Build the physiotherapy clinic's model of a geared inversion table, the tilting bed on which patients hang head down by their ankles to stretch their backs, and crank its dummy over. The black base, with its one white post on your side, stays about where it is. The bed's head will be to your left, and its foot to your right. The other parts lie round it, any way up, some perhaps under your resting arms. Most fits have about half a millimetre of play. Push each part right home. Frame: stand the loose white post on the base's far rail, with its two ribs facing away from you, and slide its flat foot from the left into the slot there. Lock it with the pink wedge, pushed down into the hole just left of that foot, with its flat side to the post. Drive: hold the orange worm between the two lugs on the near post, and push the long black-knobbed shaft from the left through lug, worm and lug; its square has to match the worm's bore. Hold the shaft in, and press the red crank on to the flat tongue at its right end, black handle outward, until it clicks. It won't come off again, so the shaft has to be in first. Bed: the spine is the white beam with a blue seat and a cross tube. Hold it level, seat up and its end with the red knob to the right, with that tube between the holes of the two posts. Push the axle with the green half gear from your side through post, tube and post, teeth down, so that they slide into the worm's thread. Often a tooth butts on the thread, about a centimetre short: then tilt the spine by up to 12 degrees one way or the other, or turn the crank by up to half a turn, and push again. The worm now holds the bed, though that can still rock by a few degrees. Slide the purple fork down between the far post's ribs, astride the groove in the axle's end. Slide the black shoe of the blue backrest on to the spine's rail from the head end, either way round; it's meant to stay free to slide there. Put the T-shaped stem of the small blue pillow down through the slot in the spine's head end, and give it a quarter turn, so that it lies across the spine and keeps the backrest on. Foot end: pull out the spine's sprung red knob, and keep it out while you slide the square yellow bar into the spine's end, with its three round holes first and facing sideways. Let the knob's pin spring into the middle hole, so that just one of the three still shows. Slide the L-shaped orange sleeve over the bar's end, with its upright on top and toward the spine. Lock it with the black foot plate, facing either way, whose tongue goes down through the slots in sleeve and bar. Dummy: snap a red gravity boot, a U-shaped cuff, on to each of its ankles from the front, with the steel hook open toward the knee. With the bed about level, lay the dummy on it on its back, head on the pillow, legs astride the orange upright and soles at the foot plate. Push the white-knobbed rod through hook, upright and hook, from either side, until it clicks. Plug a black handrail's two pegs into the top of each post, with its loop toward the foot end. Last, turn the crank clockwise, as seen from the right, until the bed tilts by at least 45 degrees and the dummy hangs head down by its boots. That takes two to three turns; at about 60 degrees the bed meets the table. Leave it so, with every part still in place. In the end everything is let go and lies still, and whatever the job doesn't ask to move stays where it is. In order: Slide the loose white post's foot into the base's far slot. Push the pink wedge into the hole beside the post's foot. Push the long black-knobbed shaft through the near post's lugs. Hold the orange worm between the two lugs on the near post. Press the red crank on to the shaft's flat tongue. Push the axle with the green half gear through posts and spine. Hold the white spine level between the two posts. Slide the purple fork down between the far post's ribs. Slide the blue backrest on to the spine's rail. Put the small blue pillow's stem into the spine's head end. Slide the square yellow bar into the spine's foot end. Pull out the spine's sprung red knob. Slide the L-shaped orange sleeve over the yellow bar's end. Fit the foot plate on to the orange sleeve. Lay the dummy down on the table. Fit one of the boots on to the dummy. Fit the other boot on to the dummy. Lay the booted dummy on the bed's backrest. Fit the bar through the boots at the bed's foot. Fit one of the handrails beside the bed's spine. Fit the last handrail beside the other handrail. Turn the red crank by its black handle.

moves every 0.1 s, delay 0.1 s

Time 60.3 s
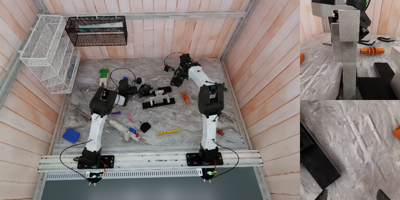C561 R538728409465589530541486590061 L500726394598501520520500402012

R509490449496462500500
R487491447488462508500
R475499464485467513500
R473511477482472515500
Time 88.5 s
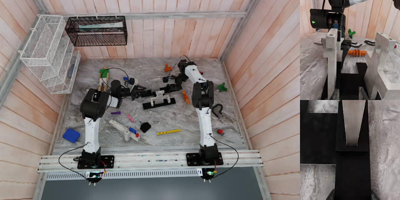C561 R527743399439578487478500598040 L490718384599502514514489402024

hold
L502495498497499500500
L505491495492497501500
L504490491485495503500
L502486490481494504500
L501488487476492505500
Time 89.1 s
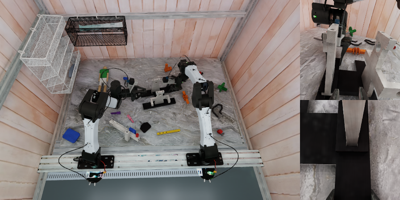C561 R527743399439578487478500598040 L490718383598505517518481403024

L500495485471491507500
R494501498499498500490 L499505481465490509500
R488502497498497500490 L497509481463489510500
R485502497499496500490 L495514480462488511500
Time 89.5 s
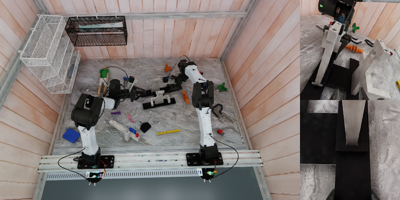C561 R527743399439578487478500598040 L488715378596516523528458413024

R482502497499496500490 L493517478461487512500
R480502496499496500490 L492516479462487512505
R477502496499496500490 L492513480463487512505
R475502495499495500490 L490513479463486513500
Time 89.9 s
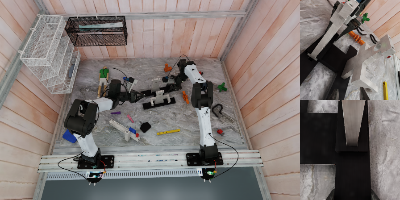C561 R526743400440579486477500597040 L486718373590535525543435437027

R472502495499495500490 L489512479463486514500
R470502494498495500490 L488510478464485515500
R468502494499494500490 L486510477465485516500
R467503493498494500490 L484510474465485517500
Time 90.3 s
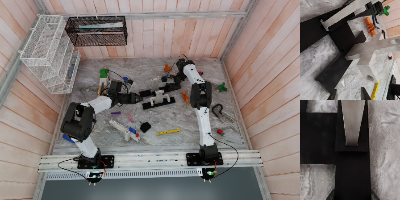C561 R525743401441579485475500597040 L482722368581555522559425469028

R466502492498495501490 L483509473465484518500
R471501493499496502490 L481511472465484519500
R475500493499497502490 L480514471464483521500
R477500493499497502490 L477513470465483522500
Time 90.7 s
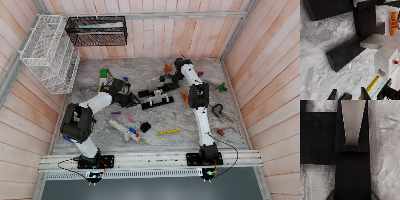C561 R522743401442580484473500596040 L477725362568572512573431503028

R477500493499497502490 L476514469465482523500
R477500493499497502490 L474515468465482525500
R477500493499497502490 L473514467465482526500
R477500493499497502490 L472512468467483526500
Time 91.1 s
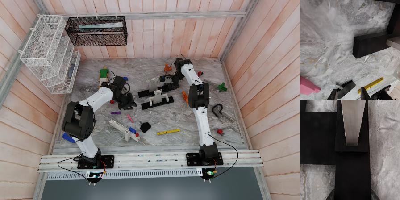C561 R522743401442580484473500596040 L471727357551586499581452534028

R477500493499497502490 L472511468469484526500
R477500493499497502490 L473509469473486525500
R477500493499497502490 L475508471476488524500
R477500493499497502490 L479505475480490521500
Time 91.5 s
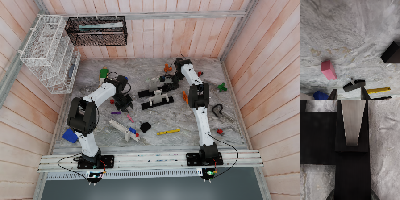C561 R522743401442580484473500596040 L465730353534593484581480555028

R477500493499497502490 L482503478483492518500
R477500493499497502490 L488503486489495512500
R477500493499497502490 L494503492494497506500
R477500493499497502490 L497502494496498503500
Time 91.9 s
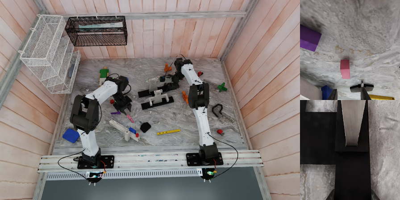C561 R522743401442580484473500596040 L461732350525594475578496562028

R477500493499497502490 L498501494496499503500
R477500493499497502490 L498501494496500503500
R477500493499497502490 L498501493496500503500
R477500493499497502490 L497501493496500503500
R477500493499497502490 L497501493496500503500
R477500493499497502490 L497500493496500503500
R477500493499497502490 L498501493496500503500
R477500493499497502490 L498501493496500503500
R477500493499497502490 L497500493496500503500
R477500493499497502490 L497501493496500503500
R477500493499497502490 L497501493496500503500
R477500493499497502490 L498501493496500503500
R500500500500500500490 L500500500500500500500
hold
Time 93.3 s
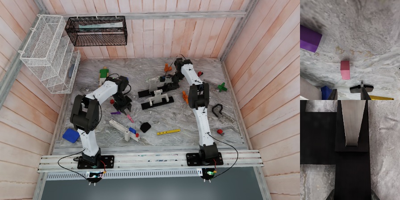C561 R522743401442580484473500596040 L461732350524594476578496563028

hold
R498500499 L499500495
R498500499 L499500495
R498500499 L499500498499500500500
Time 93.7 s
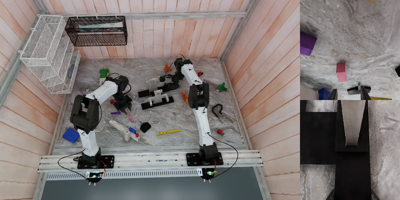C561 R522743401442580484473500596040 L462732352525594478577494563028

R498500499 L499500500
R498500499
R498500499 L499500498
R498500499 L499500497
R498500499 L499500497
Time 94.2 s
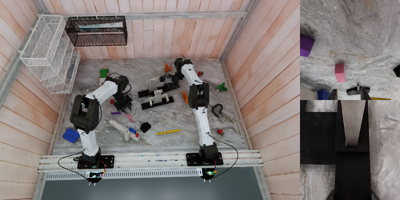C561 R522743401442580484473500596040 L462732352526594479577493563028

R498500499 L499500497
R498500499 L499500497
R498500499 L499500497
R498500499 L499500497
R498500499 L499500497
R498500499 L499499498
R498500499
R498500499
R498500499
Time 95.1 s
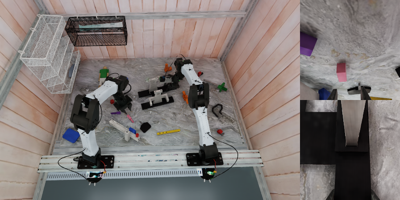C561 R522743401442580484473500596040 L462732352525594477577494563028

R498500499
R498500499
R498500499
R495501498
R492501497
R490501496
R487501496500498500490
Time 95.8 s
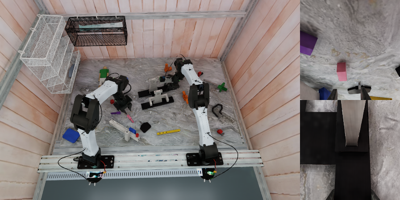C561 R522743401442580484474500596040 L462732352525594477578494563028

R484501496
R482501495
R482500496
R482500496
R482500496
R482500496
R482500497
R482500497
R482500496
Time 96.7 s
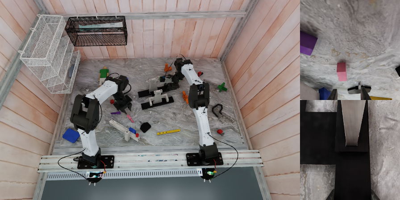C561 R522743401442580485474500596040 L462732352525594477578494563028

R482500496
R482500496
R482500496
R482500496
R482500496
R482500496
R482500496
R482500496
R482500496
R482500496
R482500496
R482500496
R482500496
R482500496
R482500496
R482500496
R482500496
R482500496
R482500496
R483500496
R482500496
R482500496
R482500496
R483500496
R483500496
R482500496
R482500496
R482500496
R482500496
R482500496
R482498496
R482496496
R483495496
R483493496
R483493496
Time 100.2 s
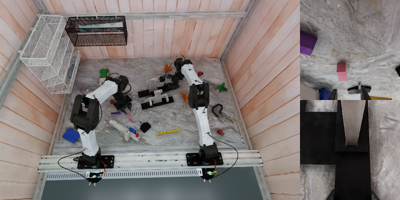C561 R522743401442580484474500596040 L462732352525594477578494563028

R483493496
R483493495
R483493495
R483493495
R483493495
R483493495
R483493495
R483493495
R483493495
R483493495
R483493495
R483493495
R483493495
R483493495
R483493495
R483493495
R483493495
R483493495
R483493495
R483493495
R480494495
R477494494
R474494493
R471495493
R469495492
R466495491
R464496491500497501490
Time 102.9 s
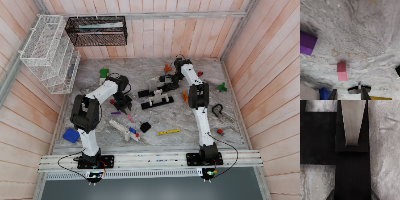C561 R522743401443580485473500596040 L462732352525594477578494563028

R462496490500497501490
R460496489500497501490
R459497489500497502490
R462497489500497503490
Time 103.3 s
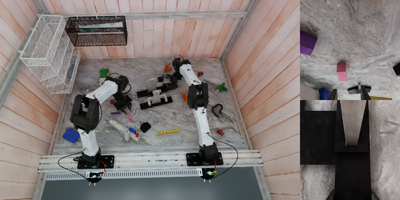C561 R520743401444582485474500596040 L462732352525594477578494563028

R466497490500497503490
R467496490500496503490
R468497490500496503490
R475496492499496503490
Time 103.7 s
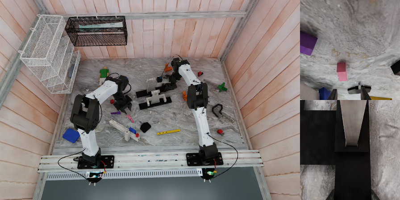C561 R519743401445582485474500597040 L462732352525594477578494563028

R482497494499496503490
R487496495499496503490
R492496496499497503490
R492496495499497503490
R492496495499497503490
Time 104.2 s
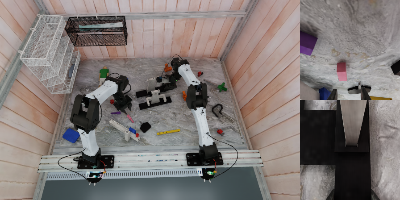C561 R519743401445582485473500596040 L462732352525594477578494563028

R492497495499497503490
R491496495499497504490
R491496495499497504490
R491496495499497503490
R491496495499497503490
R492496495499497503490
R492496495499497503490
R491496495499497503490
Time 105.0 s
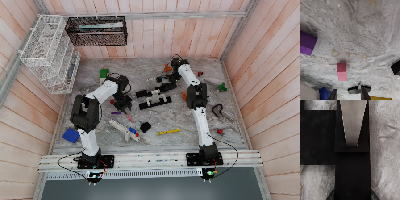C561 R519743401445582485473500596040 L462732352525594477578494563028

R492496495499497503490
R492496494499497503490
R492496494499497503490
R495497497500498502490
R497498500502498501490
R497498500
R497498500
R497498500501498501519
R497498500501498501519
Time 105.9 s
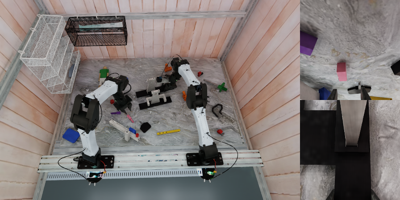C561 R518743401445582485473500596040 L462732352525594477578494563028

R497498500501498501518
R497499503503498502500
R496499503503498502500
R497499503503498502500
R500496504505498502500
R503493505506498502500
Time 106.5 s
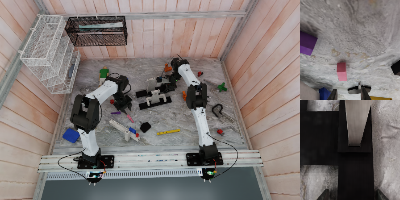C561 R519742400445582484473501596058 L462732352525594477578494563028

R510487506509498503500
R517482507511498503500
R521477508512498502500
R522472511514498502500
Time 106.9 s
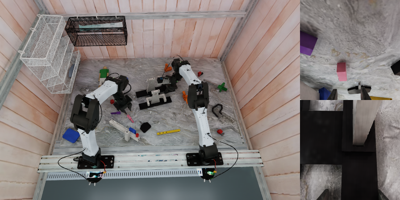C561 R519743399443581485473499596058 L462732352525594477578494563028

R519472511512498501500
R517473509510499500500
R516474509508500500500
R514474509508499500500
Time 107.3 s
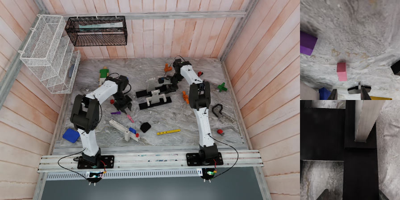C561 R520742399442581487473497596058 L462732352525594477578494563028

R514474509508499500500
R514473509508499500500
R514473509508499500500
R514474509508499500500
R514474509508499500500
R514473509508499500500
R514474509508499500500
R514474509508499500500
R514473509508499500500
R514473509508499500500
R514474509508499500500
R500500500500500500500
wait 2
R504499502
R503499501
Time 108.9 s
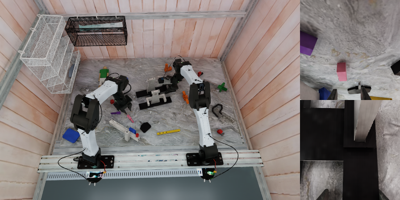C561 R520742399443581487474497597058 L462732352525594477578494563028

R501500500500500500500
R500500500
hold
hold
hold
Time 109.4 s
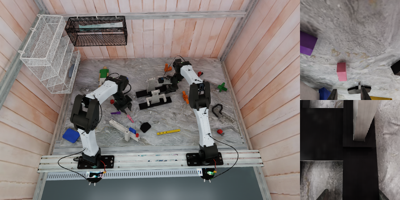C561 R520742399443581487475498597058 L462732352525594477578494563028

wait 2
L501494494499500501500
L502488488496501502500
L502494485496500502500
L502501485496499502500
L501503488497499502500
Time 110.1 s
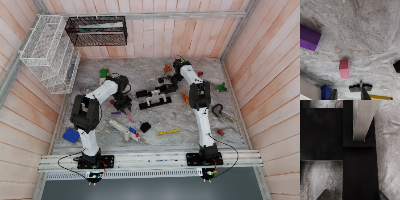C561 R520742399443581487475498597058 L461731350524594475577497563028

L500502491
L500499496
L500498496
L500498496
L500498496
L500498496
L500498496
L500499496
L500498497
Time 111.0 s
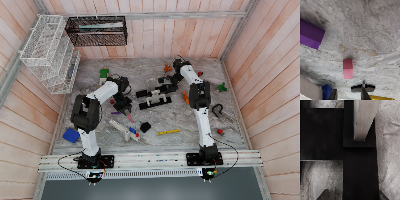C561 R520742399443581487475498597058 L461733349524593473577499564028

L501498498
L501497498
L501497498
L500497498
L500497499
L500497499
L502501497
L504505496502501500500
L506514494
L509519494502501500500
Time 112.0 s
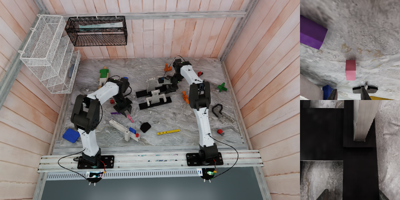C561 R520742399443581487475498597058 L462734347523593471577501564028

L509519498
L509518501503500499500
L506513503
L504509503
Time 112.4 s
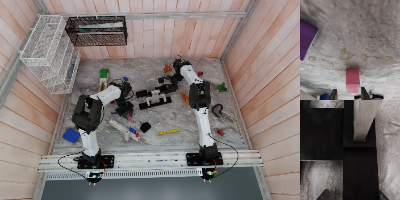C561 R520742399443581487475498597058 L463739344522593472577500563028

L503506503
L502505502
L502505500
L501505499
